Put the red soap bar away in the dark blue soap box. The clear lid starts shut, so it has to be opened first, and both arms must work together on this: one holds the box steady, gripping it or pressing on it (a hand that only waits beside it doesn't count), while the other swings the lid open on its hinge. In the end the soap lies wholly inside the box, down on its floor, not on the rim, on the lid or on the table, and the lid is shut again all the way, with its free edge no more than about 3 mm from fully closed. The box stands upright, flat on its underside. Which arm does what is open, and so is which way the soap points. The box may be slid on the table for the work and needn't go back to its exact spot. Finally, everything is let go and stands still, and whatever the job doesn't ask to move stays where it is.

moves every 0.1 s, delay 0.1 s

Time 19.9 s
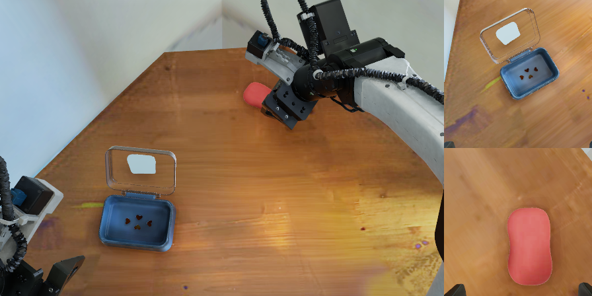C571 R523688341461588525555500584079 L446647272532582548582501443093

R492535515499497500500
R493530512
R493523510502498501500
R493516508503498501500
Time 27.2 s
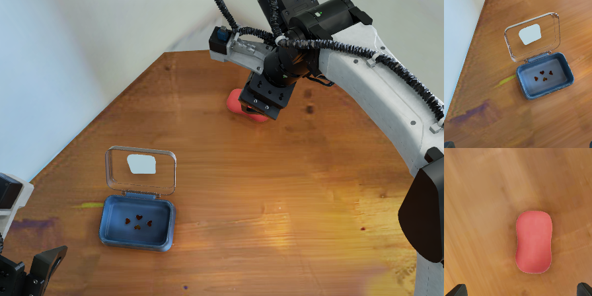C571 R512679339467594512538502593077 L440646273526580554590501456093

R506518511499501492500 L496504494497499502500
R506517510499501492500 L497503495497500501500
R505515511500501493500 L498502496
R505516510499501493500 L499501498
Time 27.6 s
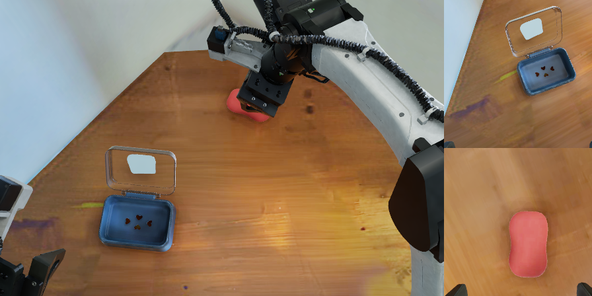C571 R513682341470595511538502592077 L439647272525581553590501457093

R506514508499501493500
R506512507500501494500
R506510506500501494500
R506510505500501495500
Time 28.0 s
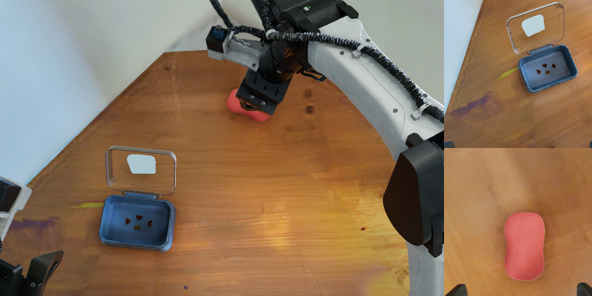C571 R513683342471595510538501592077 L439647272524582552590501457093

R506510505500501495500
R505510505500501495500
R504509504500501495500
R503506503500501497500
